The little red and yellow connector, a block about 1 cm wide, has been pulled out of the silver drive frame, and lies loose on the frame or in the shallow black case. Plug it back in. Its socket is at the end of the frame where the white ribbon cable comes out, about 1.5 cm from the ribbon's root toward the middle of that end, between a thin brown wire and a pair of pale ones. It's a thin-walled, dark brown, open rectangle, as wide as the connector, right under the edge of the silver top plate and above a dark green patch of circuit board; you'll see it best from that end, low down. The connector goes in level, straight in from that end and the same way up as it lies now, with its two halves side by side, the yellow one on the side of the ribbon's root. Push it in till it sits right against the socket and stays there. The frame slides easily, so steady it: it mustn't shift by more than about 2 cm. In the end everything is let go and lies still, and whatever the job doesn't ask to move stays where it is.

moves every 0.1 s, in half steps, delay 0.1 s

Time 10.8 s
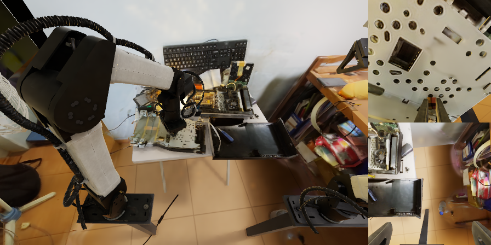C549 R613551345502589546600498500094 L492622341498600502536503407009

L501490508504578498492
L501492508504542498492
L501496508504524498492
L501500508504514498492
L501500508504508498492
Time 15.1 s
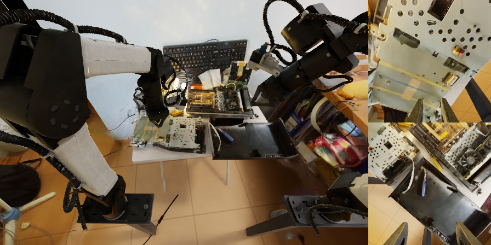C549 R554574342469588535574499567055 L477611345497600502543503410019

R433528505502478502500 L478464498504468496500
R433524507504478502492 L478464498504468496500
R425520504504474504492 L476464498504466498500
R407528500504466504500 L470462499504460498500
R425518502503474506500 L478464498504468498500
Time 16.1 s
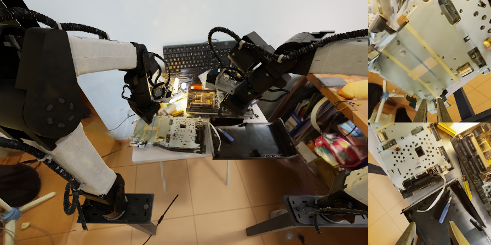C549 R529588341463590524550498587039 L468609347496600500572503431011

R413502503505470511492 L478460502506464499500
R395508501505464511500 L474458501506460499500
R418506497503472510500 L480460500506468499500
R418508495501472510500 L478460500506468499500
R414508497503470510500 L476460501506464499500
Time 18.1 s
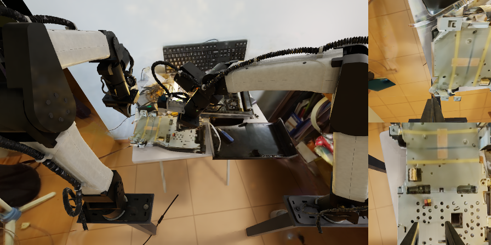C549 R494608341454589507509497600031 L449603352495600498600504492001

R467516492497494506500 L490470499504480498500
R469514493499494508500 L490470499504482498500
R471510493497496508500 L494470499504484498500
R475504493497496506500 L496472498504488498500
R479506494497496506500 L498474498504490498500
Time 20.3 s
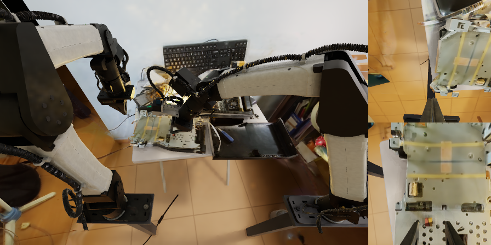C549 R488611341450586506507496600031 L447599352496600499600504503001

R515544493496500496500
R515544493496500496500
R517538494497500494500
R515530493497500494500
R515524495497500494500
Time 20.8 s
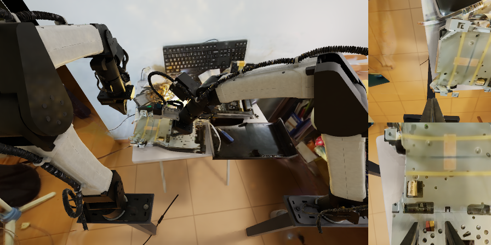C549 R488615341450586506506497600031 L447599352496600499600504503001

R515522495
R515522495
R515520495
R515518495
R513516495
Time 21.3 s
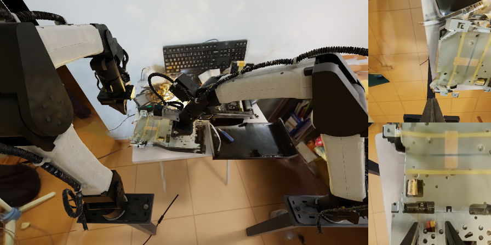C549 R489616341450587505506498600031 L447599352496600499600504503001

R510512497
R506506501
hold
hold
R502502500500500500469
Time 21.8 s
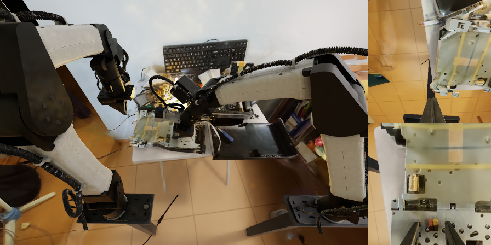C549 R490618340452587504506499600031 L447599352496600499600504503001

R502502500500500500469
R502502500502500500488
R502502500500500500491
R502502500500500500491
R504502500500500498491
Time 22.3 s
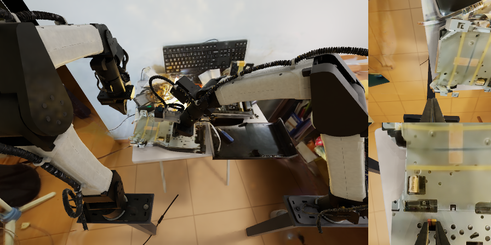C549 R490618340451587504506499600009 L447599352496600499600504503001

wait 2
R504492498
R504484498
R517462506 L516514502500506500500
R531442511 L532526501500514500500
R552442520 L553546497498522500500
R569442529500504500491 L567562491496530502500
R562444525 L555560490494524501500
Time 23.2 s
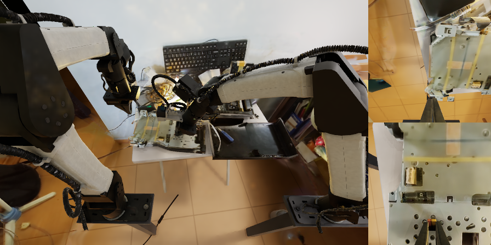C549 R494617342453588504506499600009 L452602353496600502600504495001

R558446520 L553562493496526502500
R552448518503498508491 L555568496496526502500
R545450513503498508491 L549566491494524501500
R550450521503498508491 L549568491492522501500
R553448528505498511491 L545568493494518501500
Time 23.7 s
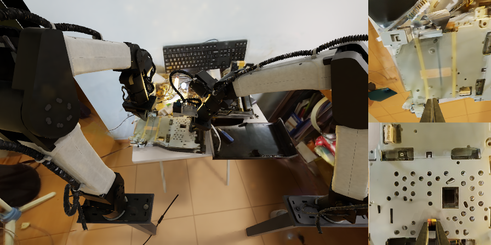C549 R507617346456590504509500600009 L464610352496600503598504479001

R563452531505498511491 L535572490494514501500
R563452531505498511491 L519570488494508503500
R542452522505496511491 L505554488494502503500
R525460515505496511491 L499546488492500503500
R515468510505494511491 L498544482492500503500
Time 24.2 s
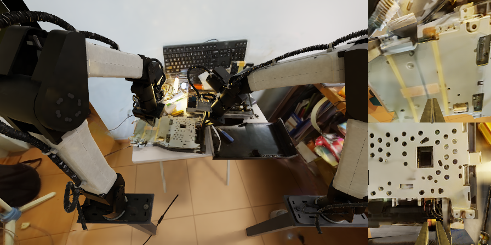C549 R520618352456590504510501599009 L470618353497600503596504472001

R502476504505496511491 L495546473487500505500
R487476509507498511491 L493548467483500504500
R477474510509498513491 L493544467483500504500
R475472509509498513491 L493540467483500504500
R479474508505500511491 L493538467483500504500
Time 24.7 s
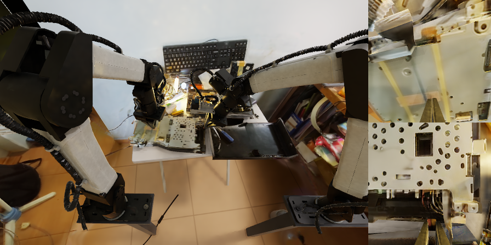C549 R522620352456589504509501600009 L470621352496600502596504472001

R481472506505500509491 L494538465483500504500
R483472506503500508491 L492540463483500506500
R483472504503500508491 L492542461481500506500
R483472504503498508491 L490542459481500506500
R483474504503498508491 L490542459481500506500
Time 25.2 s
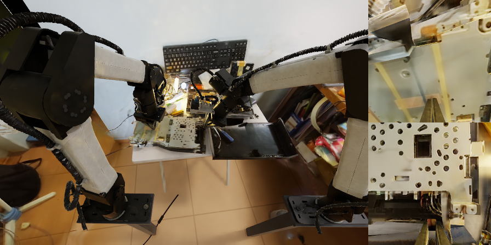C549 R521620352455589504509500600009 L470622352496600501596504472001

R485474505503500508491 L490542459481500506500
R485474507505500507491 L490542459481500506500
R487476507506500505491 L490542459481500506500
R491478507504500504491 L490542459481500506500
R493480507 L490542459481500506500
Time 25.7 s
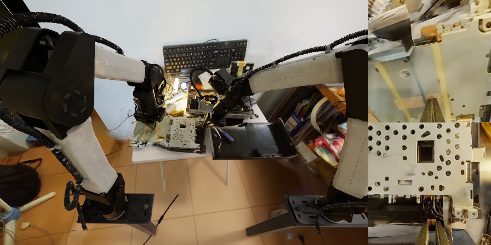C549 R520619352453588504508500600009 L470622352496600501596504472001

R497486506 L490542459481500506500
R502494504 L490542459481500506500
L490542459481500506500
R504502500 L490542459481500506500
R504502500 L490542459481500506500
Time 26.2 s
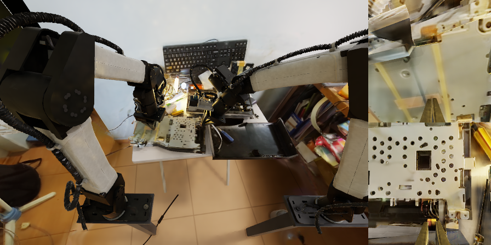C549 R519617353451587505508499600009 L470622352496600501596504472001

R504502498 L490542459481500506500
R504502498 L492542459481502506500
R502504498 L490542459481500506500
R502504498 L490542459481500506500
R502502498 L490542459481500506500
R502502498 L490542459481500506500
R502502498 L490542459481500506500
R502504496 L490542459481500506500
R502504496 L490542459481500506500
R502504496 L490542459481500506500
R502504496 L490542459481500506500
R502504498 L490542459481500506500
R502504498 L490542459481500506500
R502502498 L490542459481500506500
R498506498 L490542459481500506500
R496508498 L490542459481500506500
R492512497500502500491 L490542459481500506500
R490516499 L490542459481500506500
R488518499 L492542459481502506500
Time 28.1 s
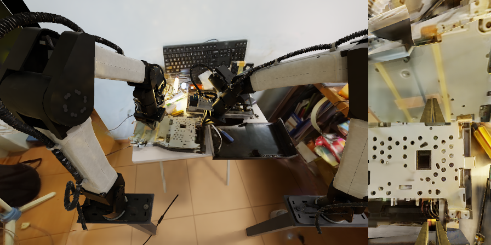C549 R519617353452587505509499600009 L470622352496600501596504472001

R484522498 L490542459481500506500
R482522500 L490542459481500506500
R482522502 L490542459481502506500
R481522504 L490542459481502506500
R481522506 L490542459481500506500
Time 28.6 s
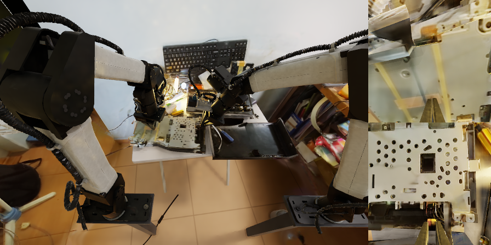C549 R518617351452587504509500600009 L470622352496600501596504472001

R483522508 L490542459481500506500
R483524510 L490542459481500506500
R483524512 L490542459481500506500
R483524512 L490542459481500506500
R485524512 L490542459481500506500
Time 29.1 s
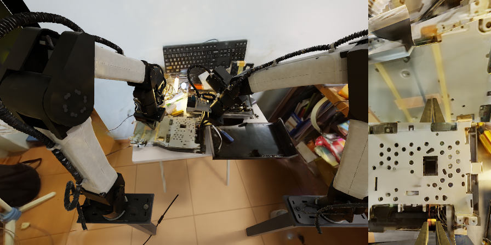C549 R517617351451587504509501600009 L470622352496600501596504472001

R487524511 L490542459481500506500
R487526513 L490542459481500506500
R491522509 L490542459481500506500
R495512510 L490542459481502506500
R495502508 L490542459481500506500
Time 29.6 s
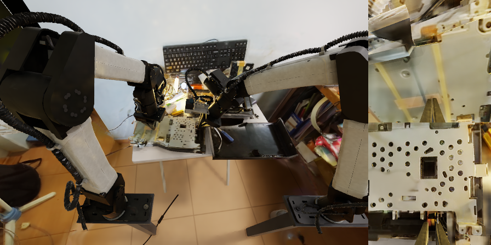C549 R516620351452588504509501600009 L470622352496600501596504472001

R495498506 L490542459481500506500
R496498502 L490542459481500506500
R496498502 L490542459481500506500
R496498500 L490542459481500506500
L490542459481500506500
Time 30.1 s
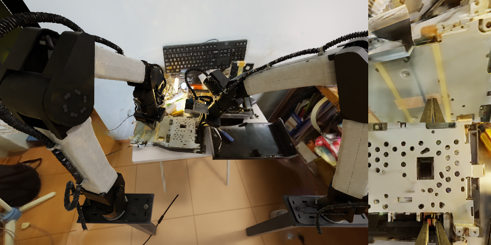C549 R515620352452588505510499600009 L470622352496600501596504472001

L490542459481500506500
L490542459481500506500
L490542459481502506500
L490542459481500506500
L490542459481500506500
L490542459481500506500
R488494499502498504491 L494546457479502504500
R478490498503496508491 L499550456480502502500
R468484497505494513491 L506550458480502498500
R460480496504492517491 L512550459480502496500
R460478496504492517491 L512548459480502496500
R454474495506492519491 L518548460481504494500
R456468495504492521491 L522548462481504492500
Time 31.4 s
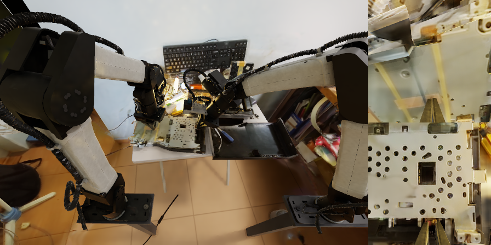C549 R514620352452587506509498600009 L470622352496600501596504472001

R452466495504490523491 L524548462483504490500
R448464495506490523491 L526548464483504488500
R442460494505488525491 L526548463483504488500
R438458494505486527491 L526548463483504488500
R435454491507486529491 L526548463483504488500
R435454491507486529491 L526548463483504488500
R435454491507486529491 L526548464483504488500
R434454493507486529491 L526548464483504488500
R434456493507486529491 L526548463483504488500
R435454491507486529491 L526548463483504488500
R435454491507486529491 L526548463483504490500
R435456491507486529491 L526548463483504490500
R436454493507486529491 L526548463483504488500
R460472496504490519491 L518548460481502492500
R486488499501496508491 L509550457480502498500
R502500498500498502491 L505550454478502500500
R502498498500498502514 L498540462482502502500
R502498498500498502508 L491530467485500505500
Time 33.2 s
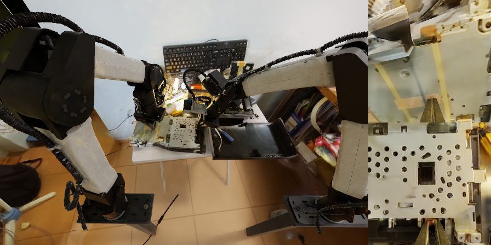C549 R514620352452587506510498600010 L470622352496600501596504472001

R504492498500498502505 L496510479492500503500
R513488495 L501490492498500502500
R521474494 L501470494
R526458497 L501450494
R537426496498498500509 L499422488498500502520
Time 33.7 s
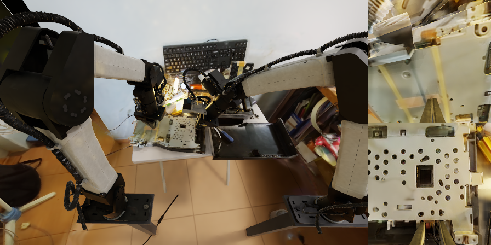C549 R513620353451587507510497599017 L470621353496600502596504472001

R545394495498498500509 L496402477494500501520
R557374496498498500519 L493402469492500503531
R565372495496498498515 L492412463487500505521
R560416484492498495508 L490450457483500504510
R553462473489498491500 L490478457483500504500
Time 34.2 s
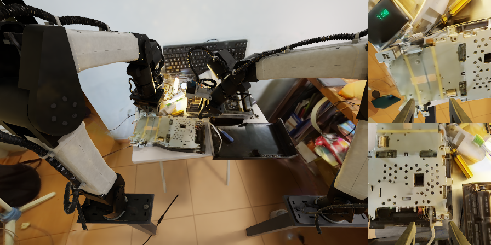C549 R515602356447584511510493599039 L471603357498600508596504473040

R546492467487496489500 L492496459483500504500
R541498472487498491500 L493498467487502505500
R537494476491498493500 L495498473490500503500
R534494479491498493500 L496498477492500503500
R532492481492498495500 L498498482494500501500
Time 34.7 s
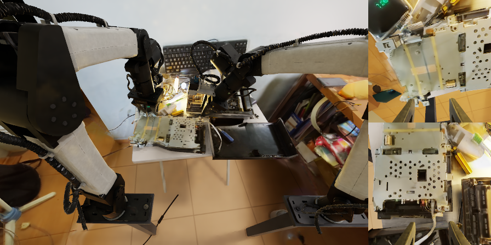C549 R518600354449585508509496599039 L470601353496600503596504472040

R526492485494498495500 L499498488
R515498488 L499498492
R509506489 L500500496
R505510492
R502510496
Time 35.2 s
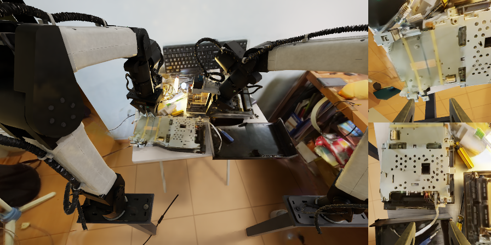C549 R521598353450586506508497600039 L470601352496600501596504472040

R500510498
R500508498
R500506500
R500504500
hold
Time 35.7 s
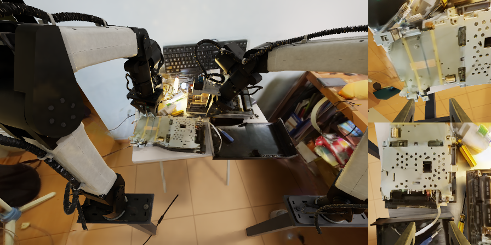C549 R522598352451587506508498600039 L470601352496600501596504472040

hold
hold
hold
hold
hold
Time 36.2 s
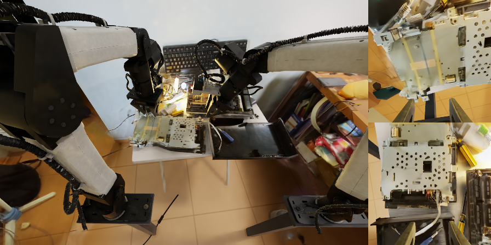C549 R522599352451587505508498600039 L470601352496600501596504472040

hold
hold
hold
hold
hold
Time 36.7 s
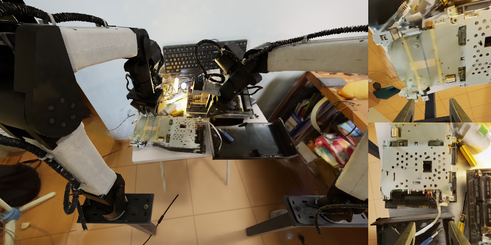C549 R522599352451587505508498600039 L470601351496600501596504472040

done
